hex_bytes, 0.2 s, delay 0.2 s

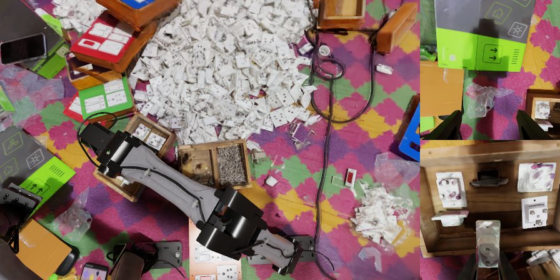R -205 676 107, -14 99 8, 56 1 83, 24. L -440 568 -17, -36 91 19, 47 0 88, 65. Camera 769, 0 97 25, 100 0 0

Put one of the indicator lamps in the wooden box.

7DC7FE8808017F1802FFF8008008008008008004C3
